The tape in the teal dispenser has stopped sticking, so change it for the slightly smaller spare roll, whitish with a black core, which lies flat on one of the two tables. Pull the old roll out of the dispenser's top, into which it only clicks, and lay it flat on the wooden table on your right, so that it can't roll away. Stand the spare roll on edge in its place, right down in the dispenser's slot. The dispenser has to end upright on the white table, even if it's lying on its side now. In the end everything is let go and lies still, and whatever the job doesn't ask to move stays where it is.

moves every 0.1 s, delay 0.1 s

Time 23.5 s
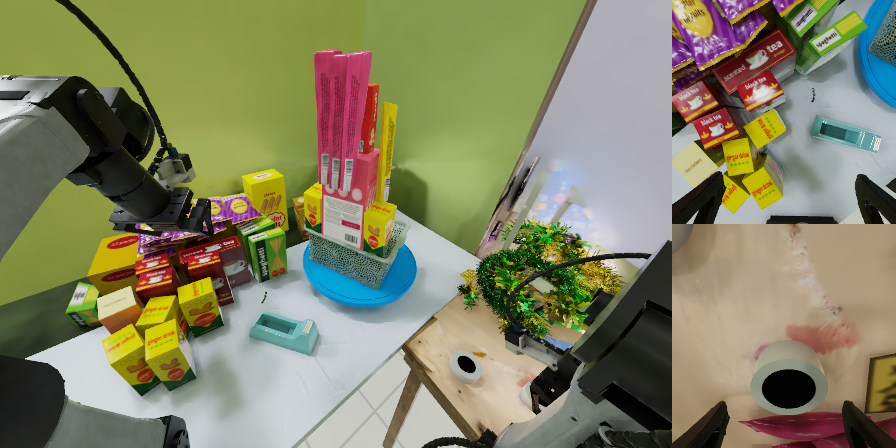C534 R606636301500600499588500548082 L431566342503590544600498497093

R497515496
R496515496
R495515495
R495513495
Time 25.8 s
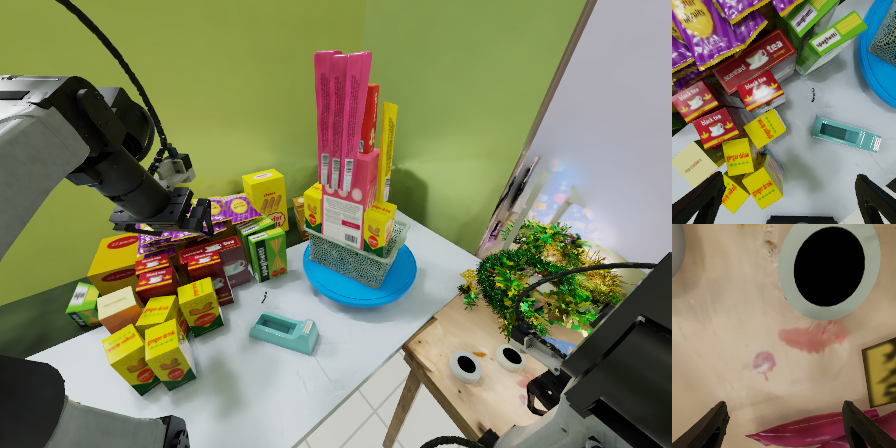C534 R604635301502599514594493533082 L431566342503590544600498497093

R493485524529531503500
R496486527530532502500
R499487530531532501500
R502488532531533500500
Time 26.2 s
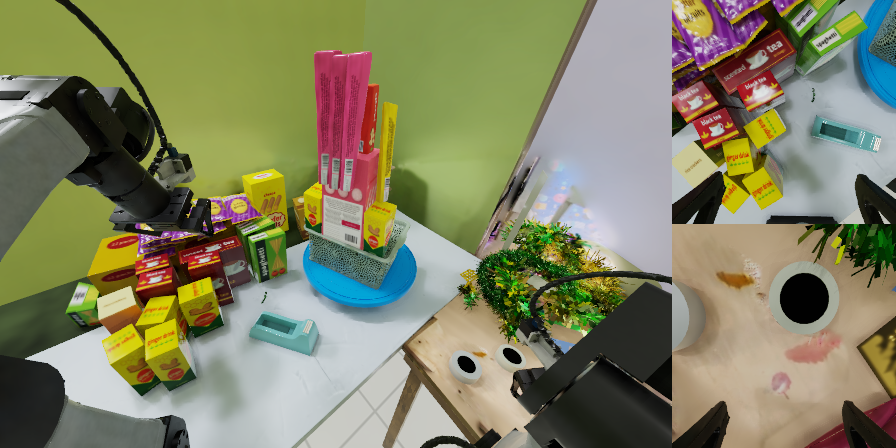C534 R599633305506593536600493502082 L431566342503590544600498497093

R504488532531532500500
R506486532531531499500
R509484530527525498500
R512482526523521497500
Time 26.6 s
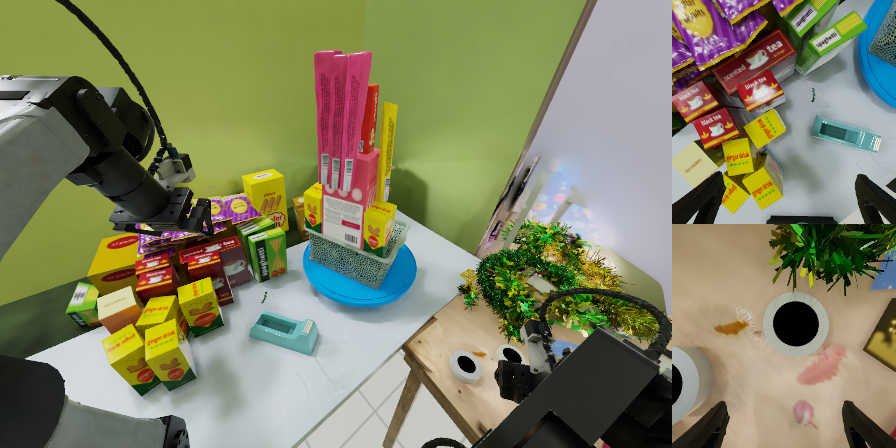C534 R596635310518583553596497471082 L431566342503590544600498497093

R515480521517514496500
R514481516512509496500
R513483512509506496500
R510486509506504496500
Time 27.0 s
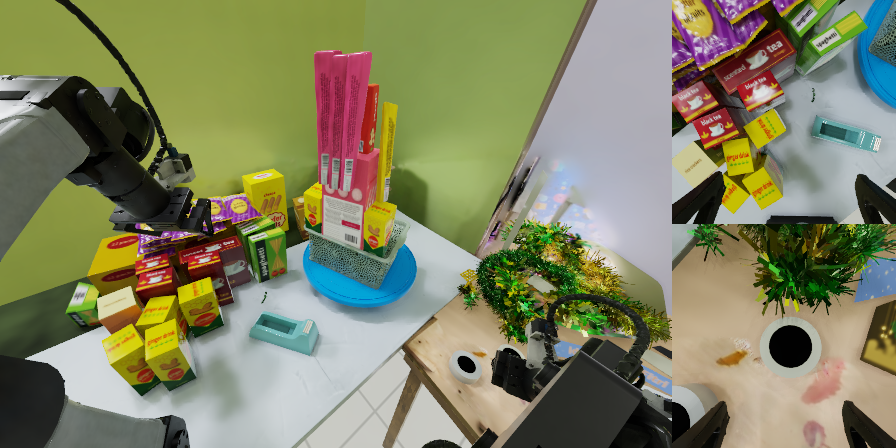C534 R597633314526576560591502459082 L431566342503590544600498497093

R508488508505502496500
R507488508505501496500
R507490506504501496500
R505493505503501497500
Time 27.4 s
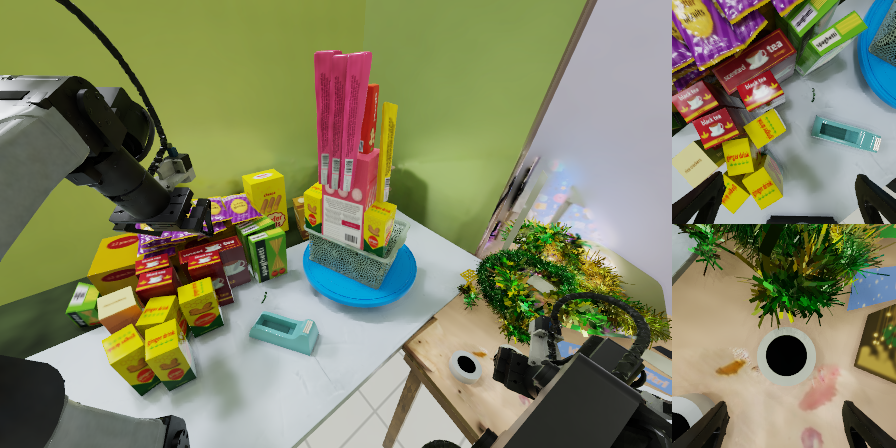C534 R598631315528574562590502457082 L431566342503590544600498497093

R503496503
R501498501
hold
hold
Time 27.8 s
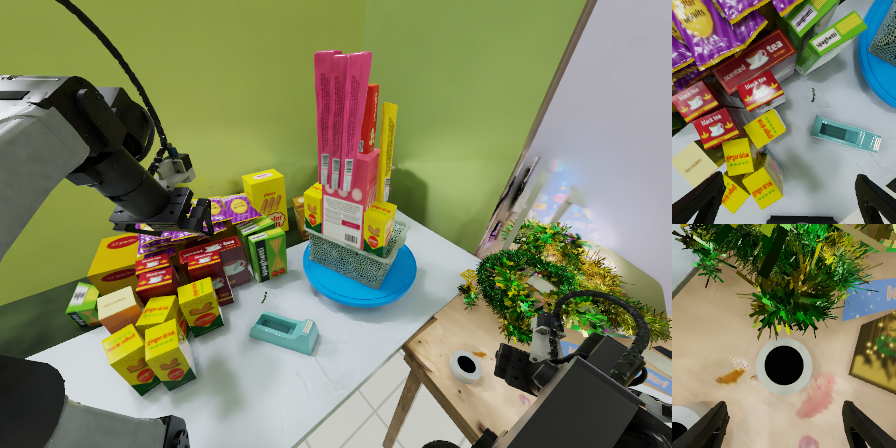C534 R599630316530571563590501456082 L431566342503590544600498497093

hold
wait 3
R502508505
R504515511
R506520515
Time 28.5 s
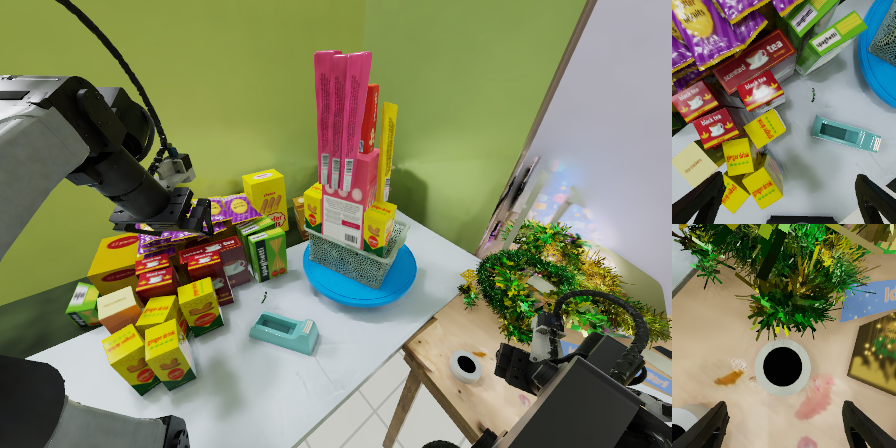C534 R600630317530571563590501456082 L431566342503590544600498497093

R508518515
R510511514502501497500
R512503515503501495500
R510503513503501496500
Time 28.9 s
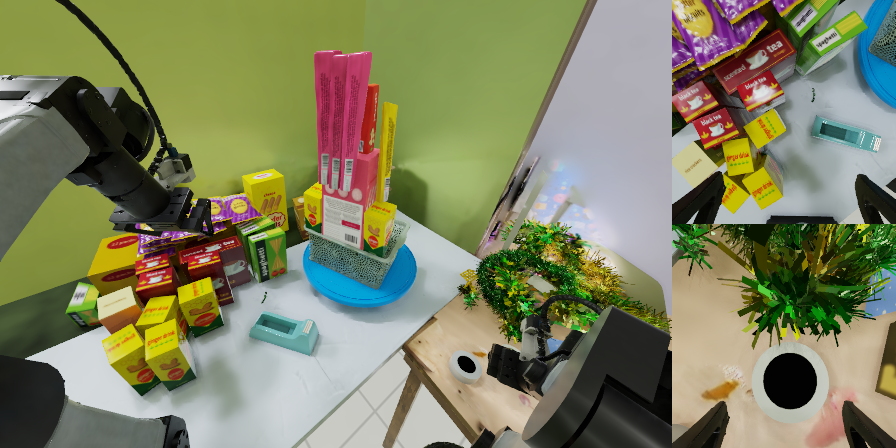C534 R600638321527574561590502457082 L431566342503590544600498497093

R508502510502501497500
R508502509502501498500
R507503509
R506504509
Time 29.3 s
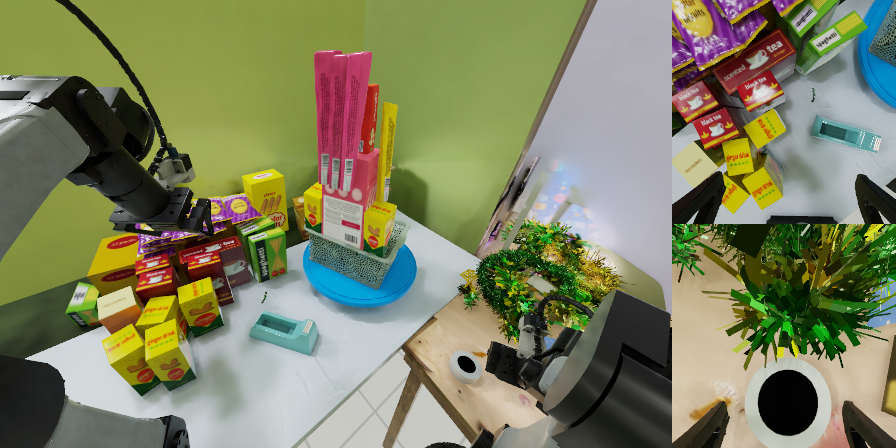C534 R602640323529573562590501457082 L431566342503590544600498497093

R507502509
R507499508502500498500
R506498506
R504498505
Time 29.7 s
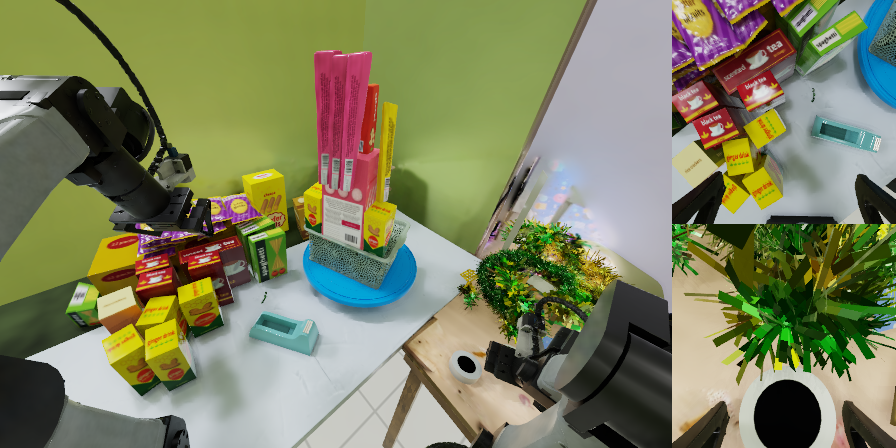C534 R602641324529573562590501457082 L431566342503590544600498497093

R503498504
R503498504
R503498503
R503498503
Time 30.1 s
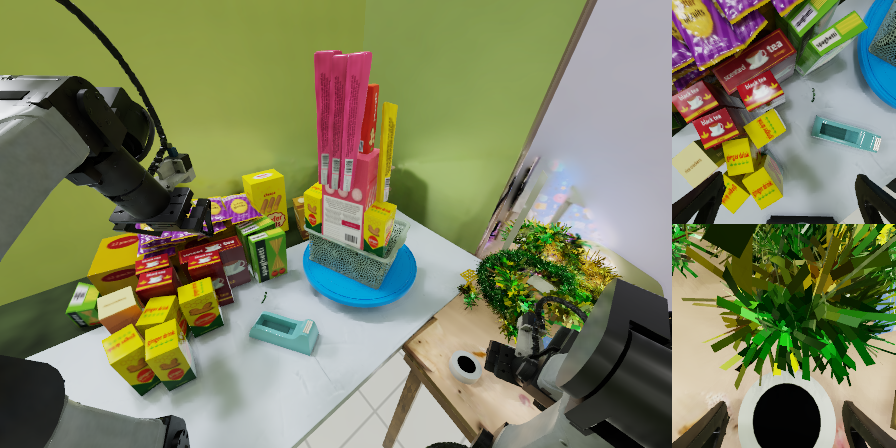C534 R603641325529572562590501457082 L431566342503590544600498497093

R502498502
hold
hold
hold
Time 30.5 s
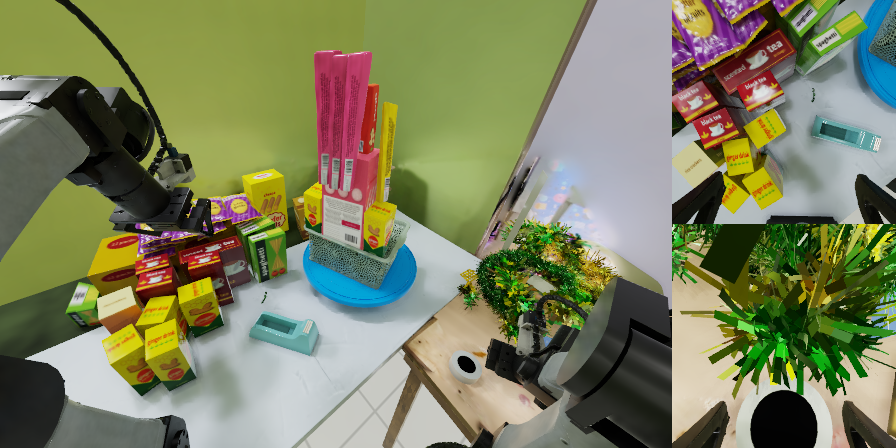C534 R603641325530572563590501457082 L431566342503590544600498497093

R500500500500500500460
R500500500500500500460
R500500500500500500460
R500500500500500500460
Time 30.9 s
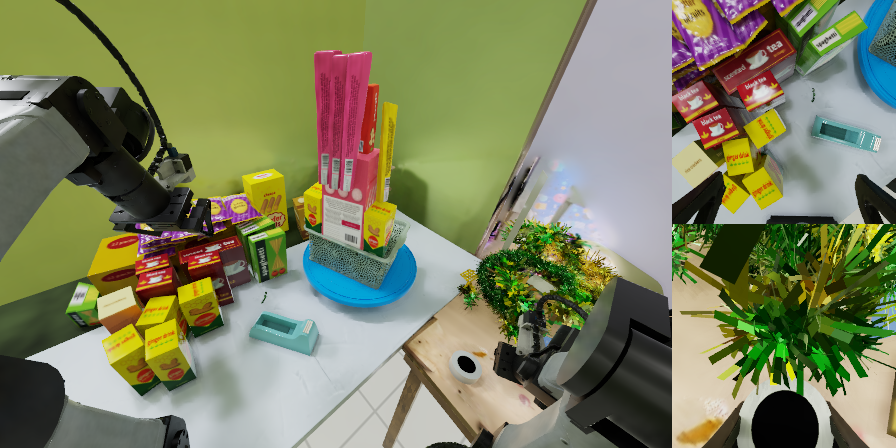C534 R604641325530572563590501457052 L431566342503590544600498497093

R500500500500500500460
R500500500500500500460
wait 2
R498497497
R497494495
R494486489
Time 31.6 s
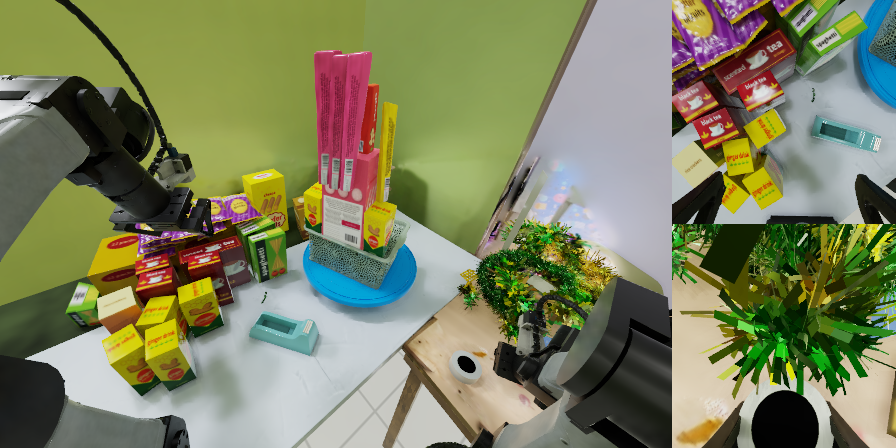C534 R604641325530572563590501457052 L431566342503590544600498497093

R492479482
R487473480
R482473478498497504490
R467476484497490509490
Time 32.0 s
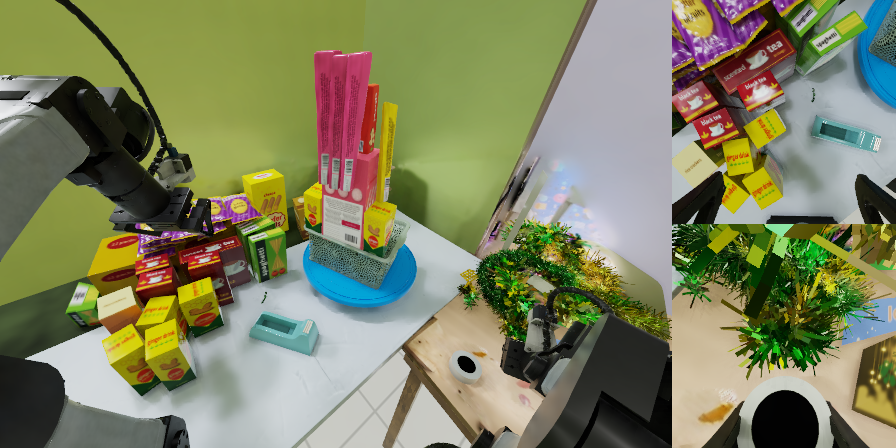C534 R603631322534568565589498455052 L431566342503590544600498497093

R457477489497484514490
R437484493498476519490
R422490494499470523490
R411493494500466526490
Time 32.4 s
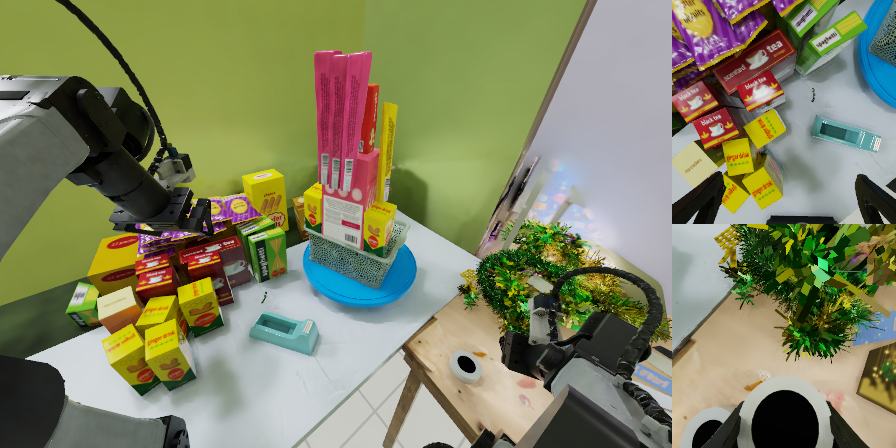C534 R594621321520570569594505467052 L431566342503590544600498497093

R406491495501463527490
R406486496503462526490 L502501499499500499464
R407483495504463526490 L504502498498499498464
R410480494505464525490 L515507494494497492482
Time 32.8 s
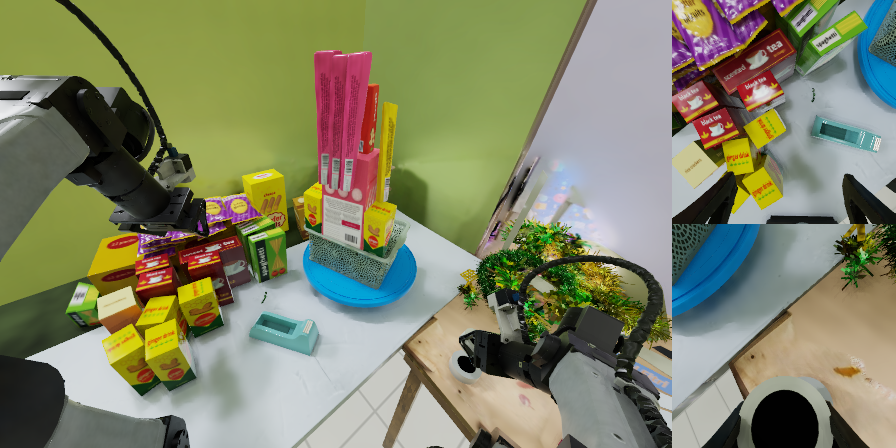C534 R569618322480570569596527501052 L431566342503590544600498497067

R412477494505465526490 L526512489490495486500
R416475495505466526490 L540518482484493478500
R418473496505468526490 L550523477479490473500
R422473497505469527490 L556526473475488469500
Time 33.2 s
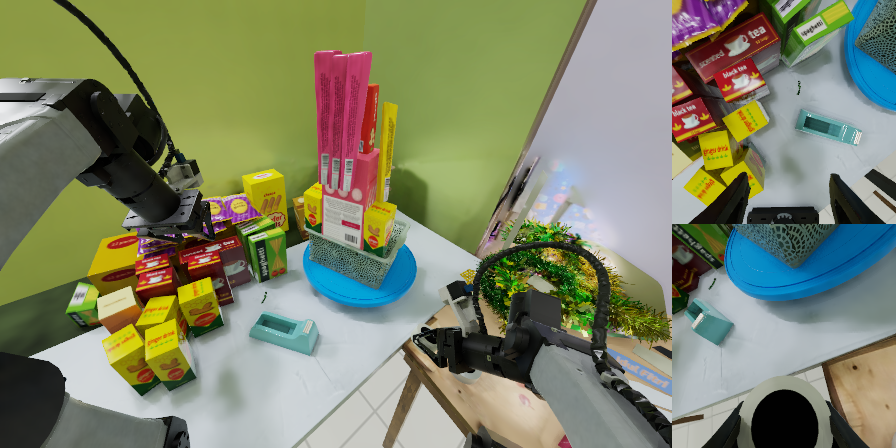C534 R542614321442559556581544538052 L438569340512592537599487501058

R424474498504470527490 L559527471473487467500
R426476498503471527490 L559525470473486466500
R426476498503471527490 L560523470473486466500
R428473499504471526490 L560520471474486466500
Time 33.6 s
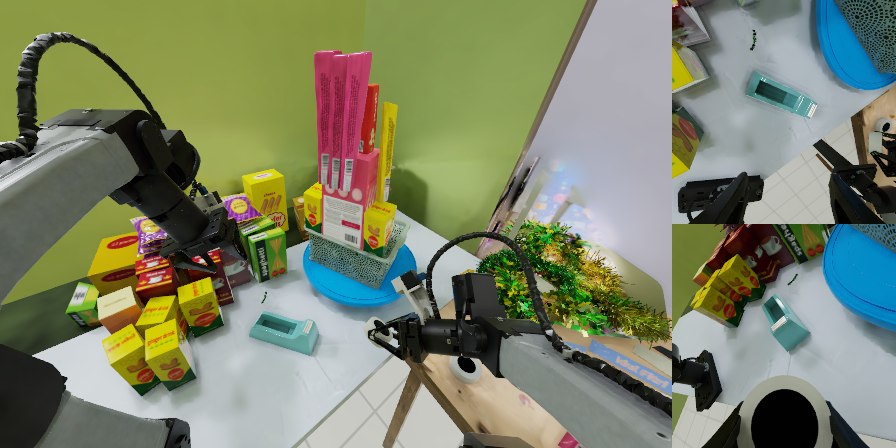C534 R517609321415541531551559562052 L454578332536592515591462518058

R429469501506470526490 L560516474476486466500
R439469501507474524490 L553509479481487470500
R449467502509477522490 L546503483484488473500
R468465504511485518490 L532497491490491480500
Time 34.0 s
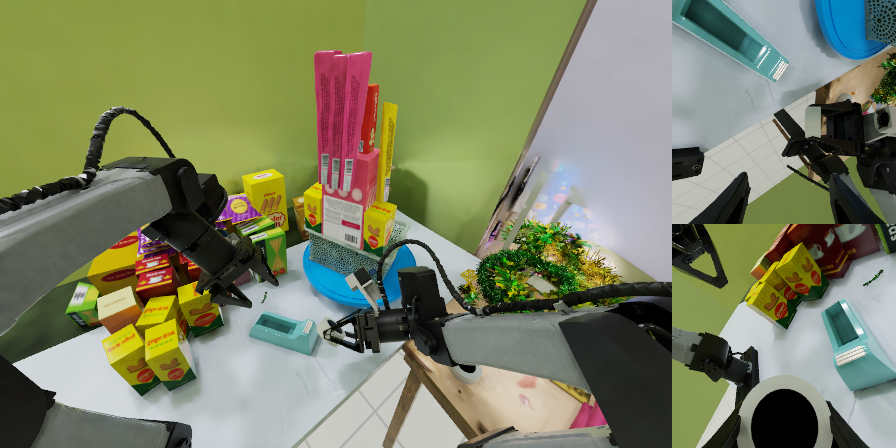C534 R495607320403523503518569570052 L470587324559581498575447540058

R482468503511490513490 L521494495493493486500
R494476500508494509490 L513493497497496491500
R498486497505496505490 L509494496498498494500
R499492497503497503490 L506495494498499495500
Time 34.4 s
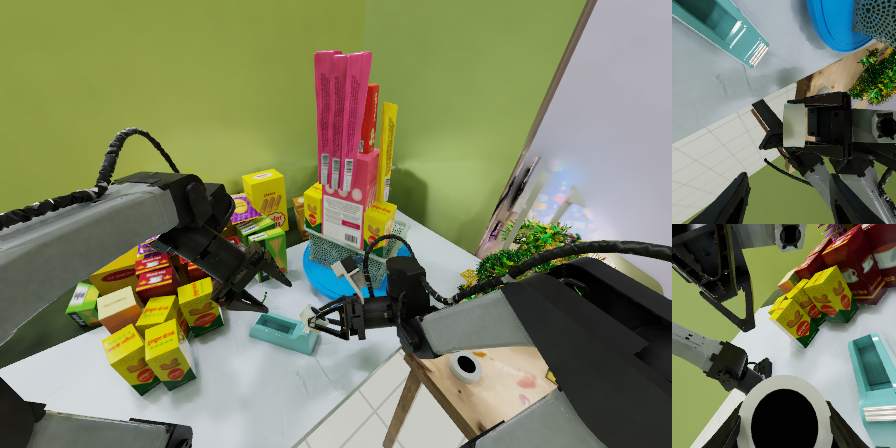C534 R488600322401511496504565576052 L476587323568573498565441548058

R500496497502497502490 L505495494498499496500
R500497497501497501490 L504496493498500497500
R500498497 L504496493498500497500
R500498498 L503497494
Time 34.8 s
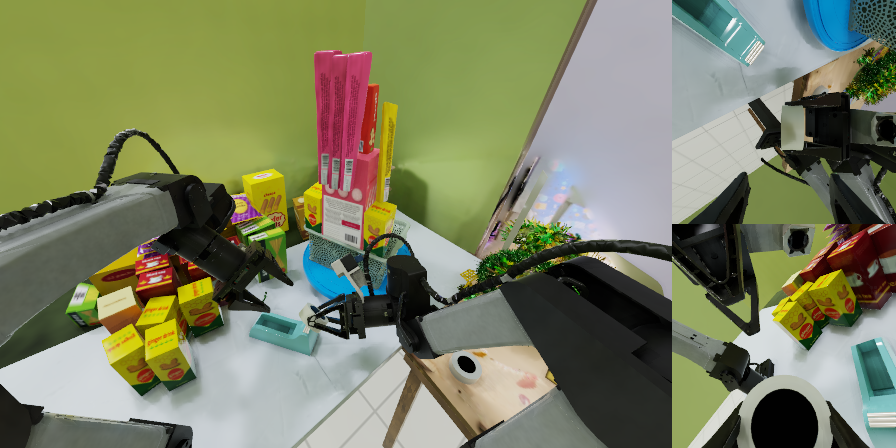C534 R488599322401510495502564577052 L476587323569572498564440548058

R500499498 L502498496
L501499497
L500500498
hold
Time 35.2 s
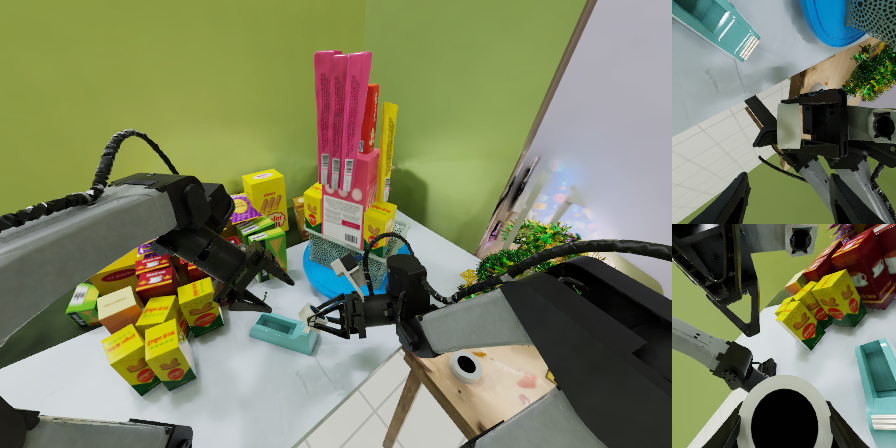C534 R488599322401509493501564577052 L477586322571571498563439548058

hold
hold
hold
hold
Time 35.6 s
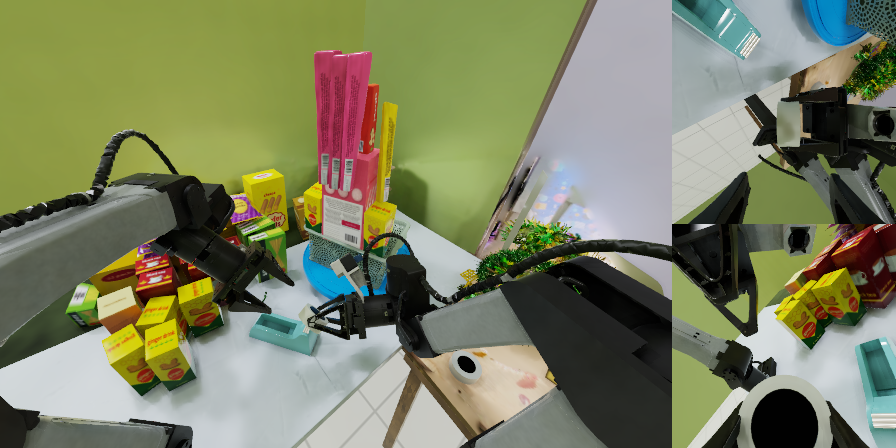C534 R488599321401510493501564577052 L477586322571571498563439549058

hold
hold
R500499500501501501504 L505505500
L509509500
L518517501
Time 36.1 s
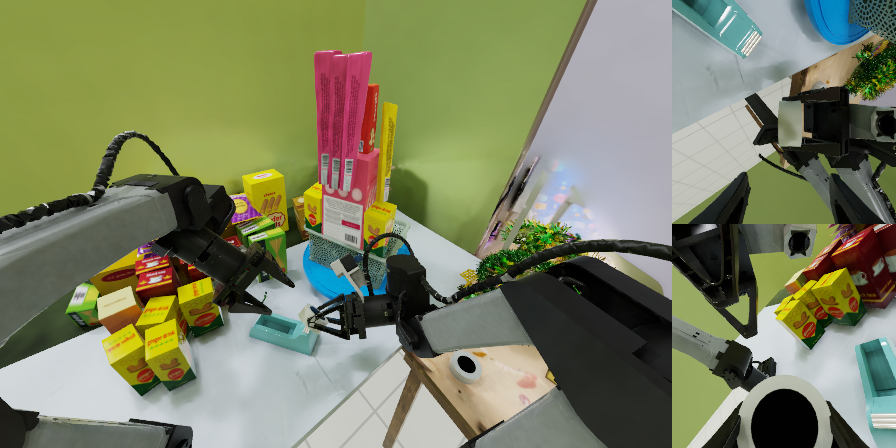C534 R488599322401509493501563577052 L478587321571571496563440549058

L524522505
R501502499 L525523508503498500500
R501503499 L523520513504497500500
R501504499 L516513516506496501500
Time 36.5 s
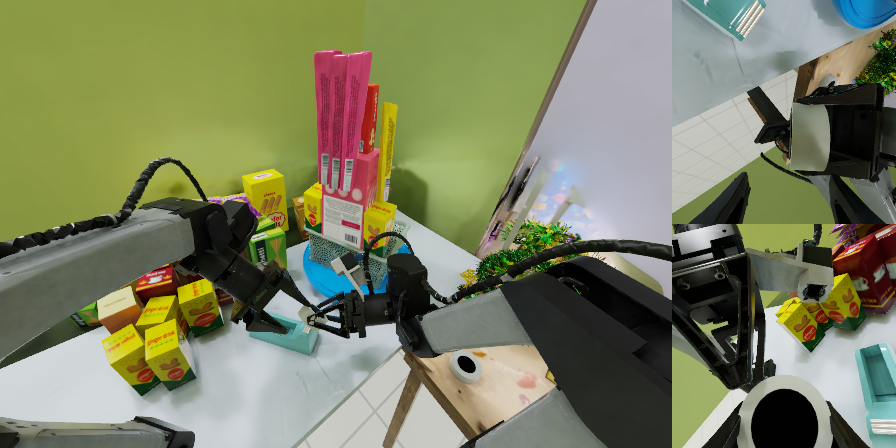C534 R488598322401509493500562578052 L485594317570570491564442550058

R500503500 L511508516506496501500
R500502501 L505504514506496501494
L502501512505497501494
L500500510505498501488
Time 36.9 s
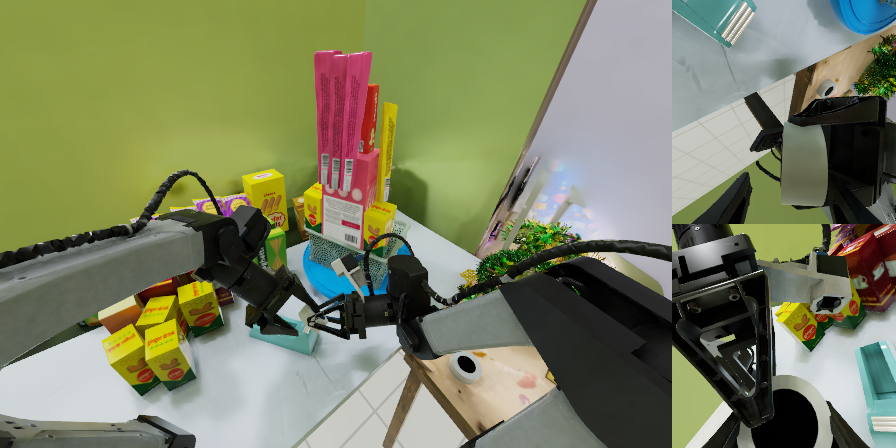C534 R488598321401509494501563578052 L488597319571570493563441551054

L500500509504499501488
L500500508504499501488
L500500507504499501488
L500500506503499501488
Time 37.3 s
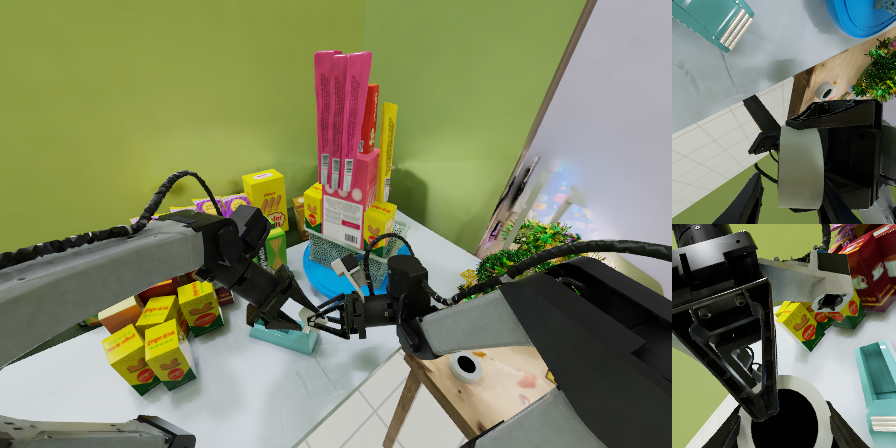C534 R488598322401509494501563578052 L489597320571571495563441550037

L500500504502499501488
L499500502501500501488
L498501501500500501488
L498501500500499501488
